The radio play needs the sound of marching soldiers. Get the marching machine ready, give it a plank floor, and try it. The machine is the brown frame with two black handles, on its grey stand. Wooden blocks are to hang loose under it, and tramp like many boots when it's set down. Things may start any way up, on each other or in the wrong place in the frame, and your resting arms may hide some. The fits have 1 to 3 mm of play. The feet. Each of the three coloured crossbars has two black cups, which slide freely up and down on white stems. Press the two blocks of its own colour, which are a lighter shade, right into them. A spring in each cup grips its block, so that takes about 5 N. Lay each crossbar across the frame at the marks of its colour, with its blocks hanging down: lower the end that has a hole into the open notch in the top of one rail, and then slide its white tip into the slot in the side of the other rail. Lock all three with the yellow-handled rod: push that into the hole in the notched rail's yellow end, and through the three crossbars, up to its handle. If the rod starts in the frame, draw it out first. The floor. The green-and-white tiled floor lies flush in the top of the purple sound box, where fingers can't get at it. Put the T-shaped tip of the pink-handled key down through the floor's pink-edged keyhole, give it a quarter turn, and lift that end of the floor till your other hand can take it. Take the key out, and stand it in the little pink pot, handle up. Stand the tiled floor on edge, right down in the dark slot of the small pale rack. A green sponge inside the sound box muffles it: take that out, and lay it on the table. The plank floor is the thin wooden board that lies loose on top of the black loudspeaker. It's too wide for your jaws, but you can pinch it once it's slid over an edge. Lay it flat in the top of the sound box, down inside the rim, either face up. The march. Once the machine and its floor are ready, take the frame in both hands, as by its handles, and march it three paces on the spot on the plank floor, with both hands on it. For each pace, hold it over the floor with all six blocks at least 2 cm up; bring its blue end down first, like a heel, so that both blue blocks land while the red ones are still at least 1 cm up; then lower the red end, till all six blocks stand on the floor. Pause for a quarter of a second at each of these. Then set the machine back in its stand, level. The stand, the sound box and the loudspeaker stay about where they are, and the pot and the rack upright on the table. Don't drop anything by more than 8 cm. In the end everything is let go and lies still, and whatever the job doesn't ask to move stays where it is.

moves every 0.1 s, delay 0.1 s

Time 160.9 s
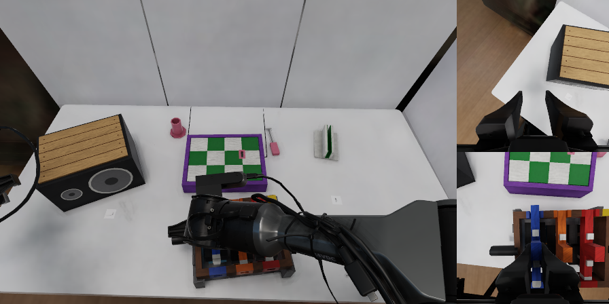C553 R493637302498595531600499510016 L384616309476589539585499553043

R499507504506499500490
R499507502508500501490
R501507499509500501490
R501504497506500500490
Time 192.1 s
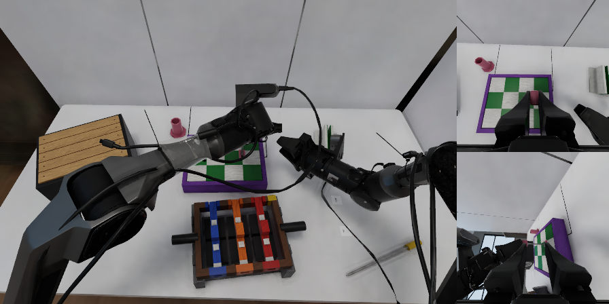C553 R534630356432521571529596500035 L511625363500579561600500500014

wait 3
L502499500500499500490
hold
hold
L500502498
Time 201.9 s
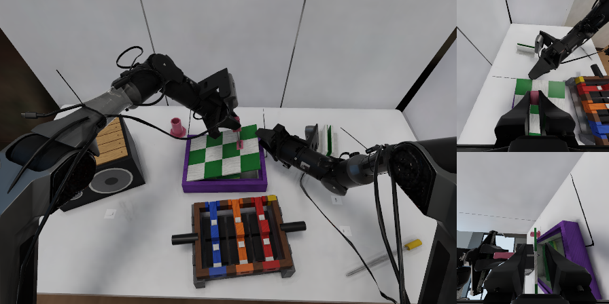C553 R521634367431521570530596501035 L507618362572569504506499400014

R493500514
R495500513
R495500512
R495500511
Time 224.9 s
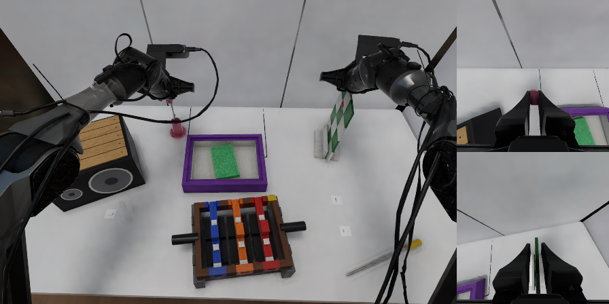C553 R581613393515571569598500479021 L460621394503580560600500496014

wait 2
R497491491
R493482483
R493474477
R493470474
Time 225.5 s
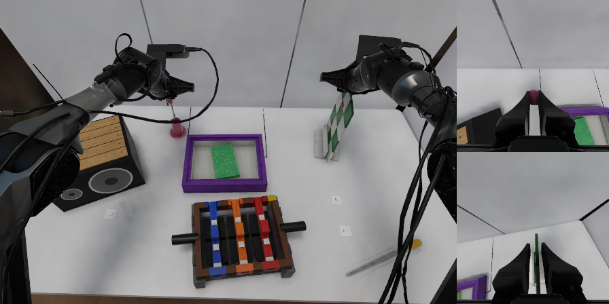C553 R579611391515571569598500479021 L460621394503580560600500496014

R497480480
R499491488
R501499494
R501501496
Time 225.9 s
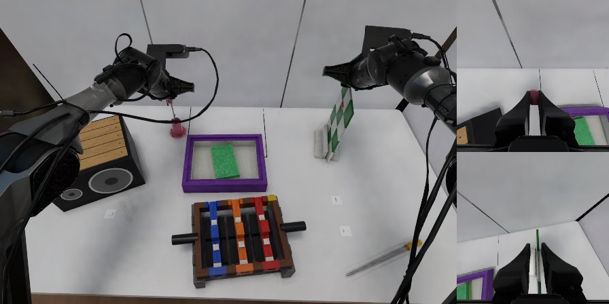C553 R578604386515570570598500479021 L460621394503580560600500496014

R501500496
R501500496
R500500497
hold
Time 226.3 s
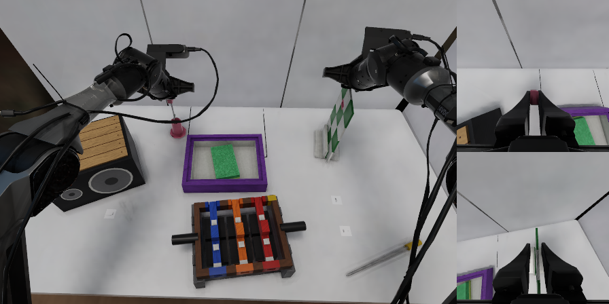C553 R578604385515571569598500479021 L460621394503580560600500496014

hold
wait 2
L500503500
L500506501499500501490
L501508501
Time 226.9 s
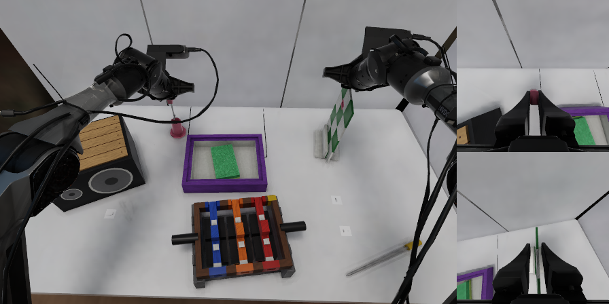C553 R578604385515571569598500479021 L460621394503580560600500496014

L501507501
L500508501
L500509501
L501509502
L501508502
L500508502
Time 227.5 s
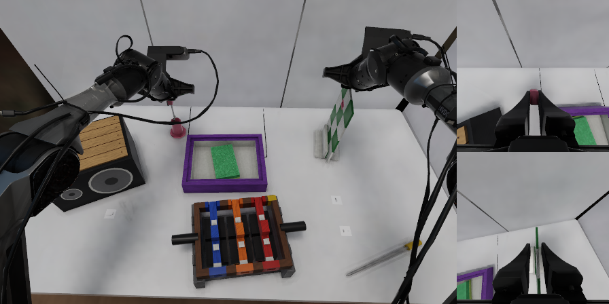C553 R578604385515571569598500479021 L460622394503580560600500495014

L500509502
L500509501
L500510501
L500510502
L500510502
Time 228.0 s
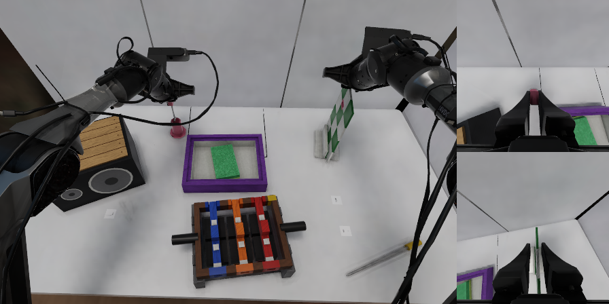C553 R578604385515571569598500479021 L460622394503580560600500495014

L500511502
L500513502
L500515502
L500514502
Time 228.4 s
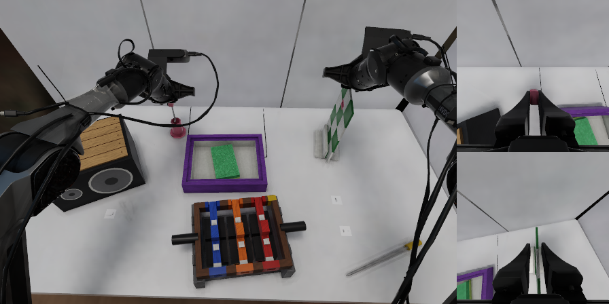C553 R578604385515571569598500479021 L460624394503580560600500495014

L500515502
L500515502
L500514502
L500514501
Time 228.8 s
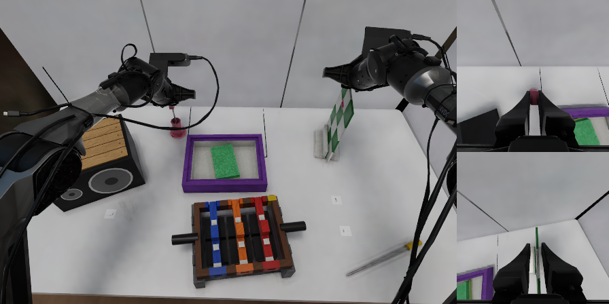C553 R578604385515571569598500479021 L460626394503580560600500495014

L500515501
L500514502
L500514502
L500515502
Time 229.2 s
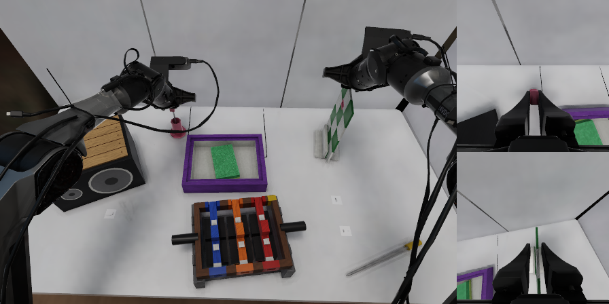C553 R578604385515571569598500479021 L460629394503580560600500495014

L500514501
L499514501
L499515501
L500514502
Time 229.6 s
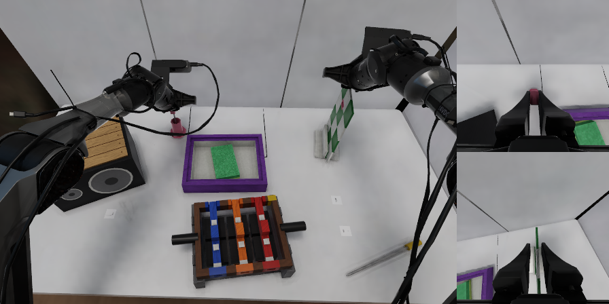C553 R578604385515571569598500479021 L460631394503580560600500495014

L500514502
L500515502
L499514501
L499512501
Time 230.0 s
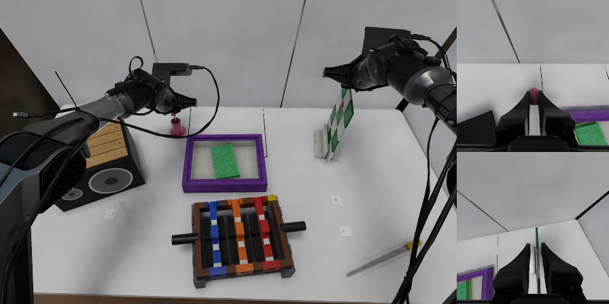C553 R578604385515571569598500479021 L460633394503580560600500495014

L499509501
L500507501
L500507501
L499507501
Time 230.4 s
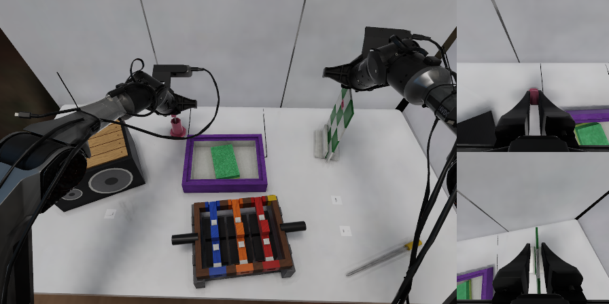C553 R578604385515571569598500479021 L460634394503580560600500495014

L499506501
L500504500
hold
hold
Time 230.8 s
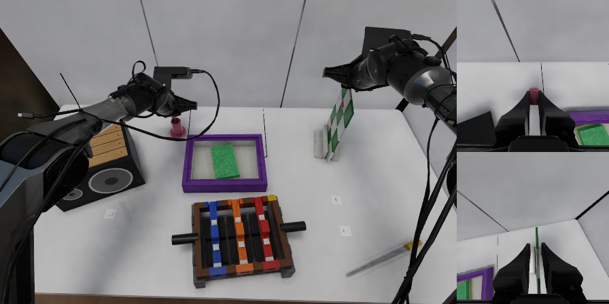C553 R578604385515571569598500479021 L460636394502580560600500495014

hold
hold
R490490506502498501540 L500500500500500500540
R480480511504497502540 L500500500500500500540
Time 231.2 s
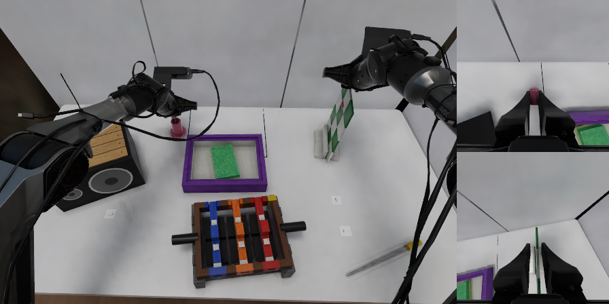C553 R578604385515571569598500479029 L460636394502580560600500496018

R472471516506496503540 L500500500500500500537
R476479513505497503532 L500500500500500500518
R473486511503497503519 L500489492500500500505
R468490510501497504506 L501478483
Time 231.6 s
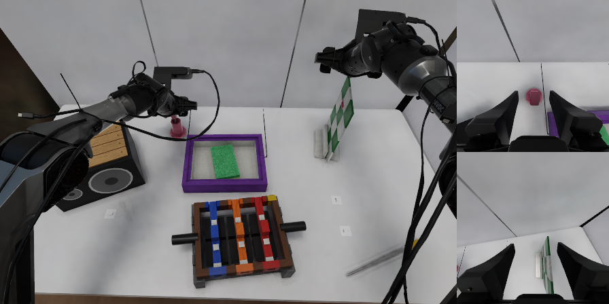C553 R571596389512567573598502482081 L460636394502580560600500496059

R466490510501496504500 L501471480
R461496507499495505500 L497468483501499500525
R458502504497495505500 L492472486500498500525
R467506502496496504500 L491481489499498500513
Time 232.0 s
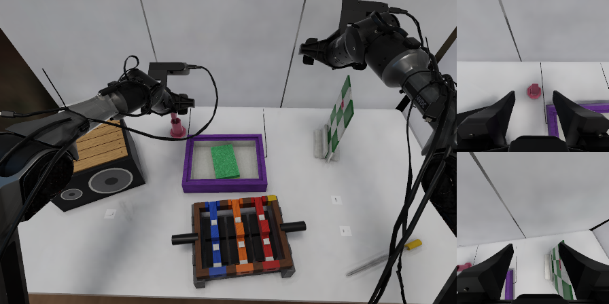C553 R559592392506566575599505488087 L459629390503579561600500496077

R467513497495496503500 L482484493498496500500
R466518494493496503500 L474484495498494499500
R463521493492496503500 L466483496498493499500
R460523491491495502500 L461481496498492498500
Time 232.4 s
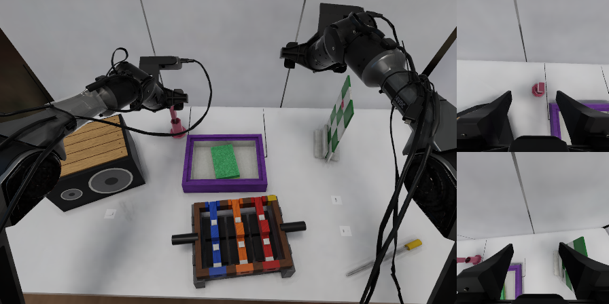C553 R550595391501569572599507492087 L455625388501580560600500499084

R460524489491495502500 L460480494498492497500
R462524487491495502500 L459480493498491497500
R473517491493497502500 L471484493498494498500
R474518489493497502500 L471486491498494498500
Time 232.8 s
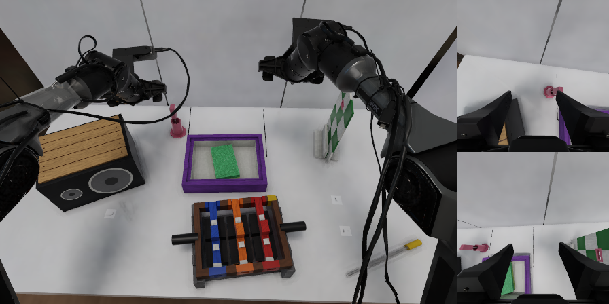C553 R536603387496577564600507498087 L440619388496580559599497510084

R471520487492496501500 L467487489497493497500
R467523484491496501500 L462485487497492497500
R473520487492497501500 L470488489497494498500
R475521485492497501500 L471490486496494497500
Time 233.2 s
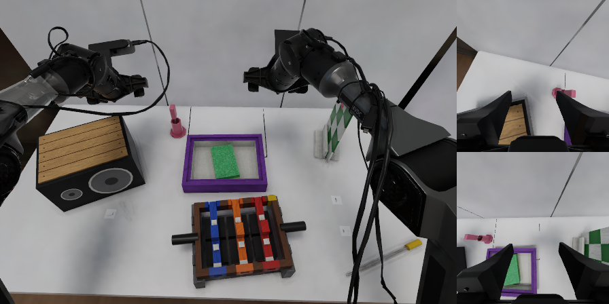C553 R527608382493582558600507501087 L429615387493581558598496519084

R474522483492496500500 L469492482496494497500
R471525480490496499500 L465491480495493496500
R477522483492497499500 L473492483496494497500
R477524481491497499500 L473494480496494496500
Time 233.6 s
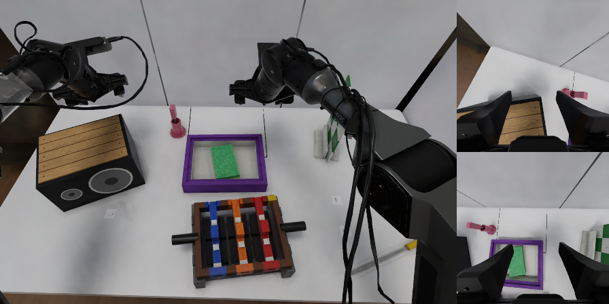C553 R520613378492585552600506505087 L420614384491583555597494525084

R477524480491496499500 L472496477495494496500
R475528475489496499500 L469497473494493495500
R480524480491497499500 L476497478495495496500
R481525478490497498500 L478499475494495495500
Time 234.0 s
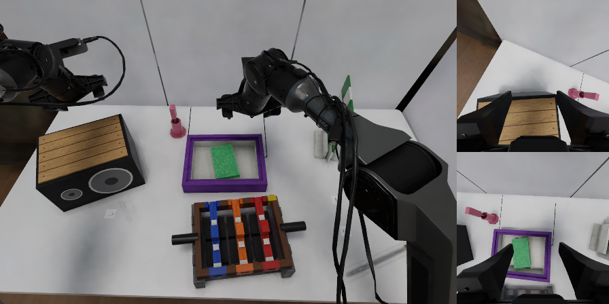C553 R512620371491590543599505509087 L407613378489586549593492535084

R480527475489496497500 L478501471494495495500
R479529472489496497500 L477502468493494494500
R482524477491497498500 L481501474494495495500
R485521480492498498500 L486501476495496495500
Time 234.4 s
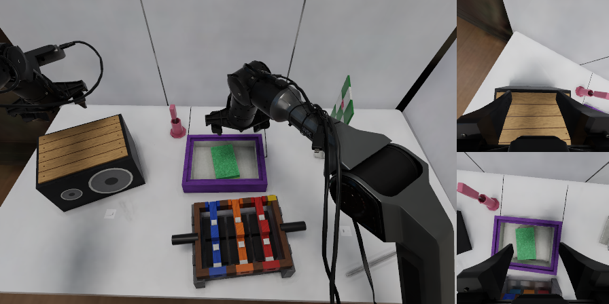C553 R505627363493594534599503513087 L398614370490590543590490542084

R489520481492498498500 L491501477495497495500
R490519482492498498500 L494502478495497495500
R491517484493498498500 L495501481496498495500
R493515486494499498500 L496501483497498496500
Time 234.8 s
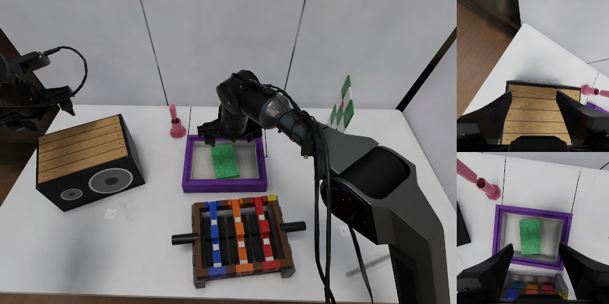C553 R502631358494596528599502516087 L393615364491592538587489547084

R494513488495499498500 L498500486497499497500
R495511490496499499500 L500499487497499497500
R495511490496499499500 L500499488498500497500
R495512490495499499500 L500499488498500497500
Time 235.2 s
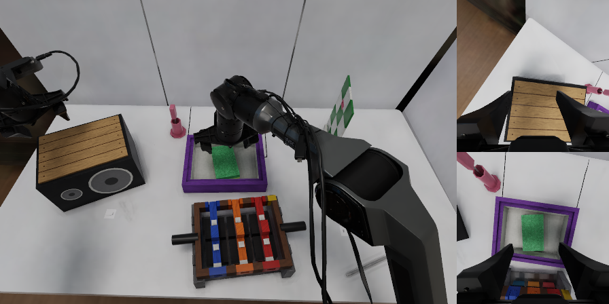C553 R500633355495597525598500517087 L391616361492593536586488550084

R495512490495500499500 L499499489498500497500
R496511492496500499500 L501498491498500497500
R497507495497500500500 L503497493
R498505496 L504497495
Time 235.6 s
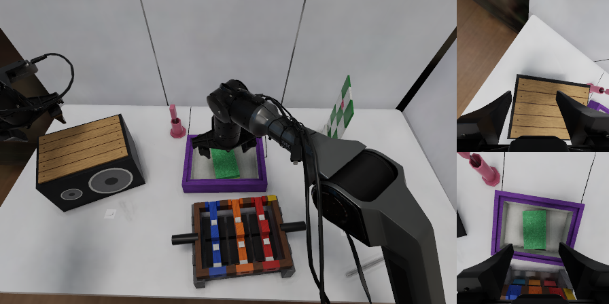C553 R499635353496597523598499518087 L390616358493594535585488551084

R499505497 L504497496
R499505497 L504496496
R499505497 L504496496
R499505498 L504497497
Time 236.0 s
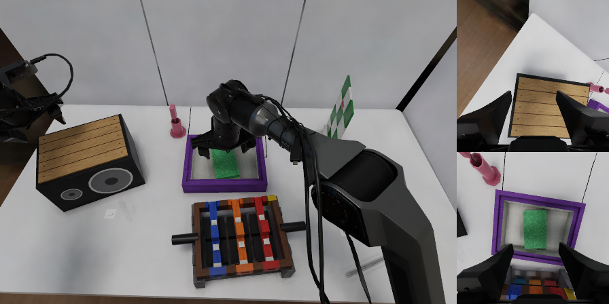C553 R499636353496597522598500518087 L390616358494594534585487551084

R500504498 L502498499
R500502499
hold
hold
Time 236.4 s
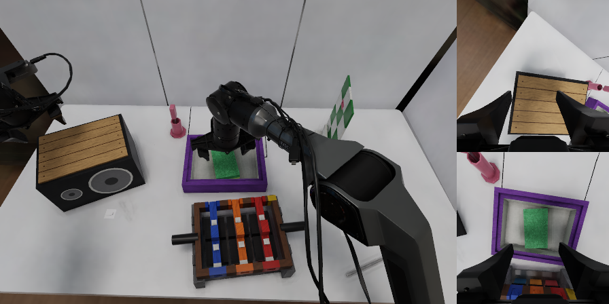C553 R498637352496598521598500518087 L391616357495594533585487551084

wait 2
R501512503
R501524505
R501532506
R499532507
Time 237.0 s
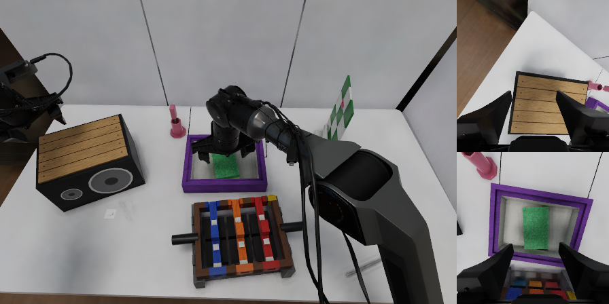C553 R498641352497598519598500519087 L391616357495594533585487551084

R500525507
R500519508
R500515508
R500511507
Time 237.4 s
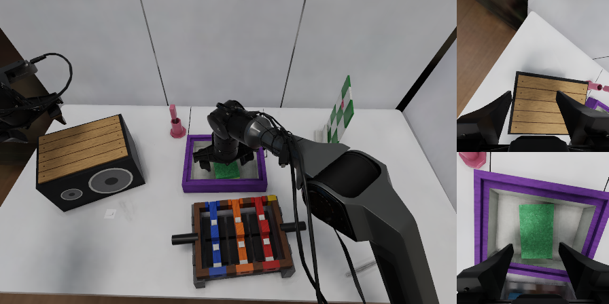C553 R498650352496598519598500519087 L391616357495594533585487551084

R500509506
R500508506
R500508506
R501508507
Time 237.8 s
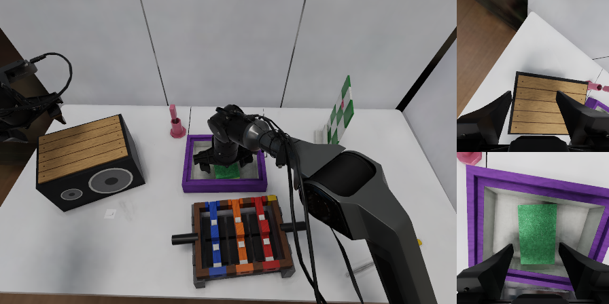C553 R498652353496598519598500519087 L391616357495594534585487551084

R501509507
R501508507
R501505506
R501502506
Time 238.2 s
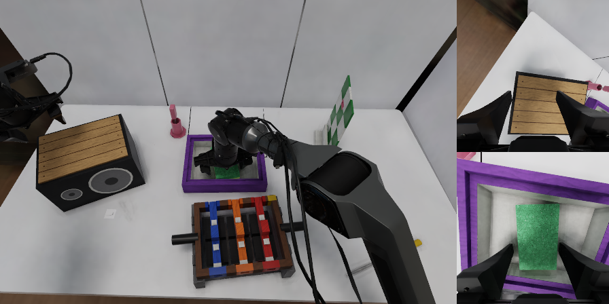C553 R498656353496598518598500519087 L391616357495594534585487551084

R501500506502500500460
R501500505502500500460
R501500505502500500460
R501499506502500500460
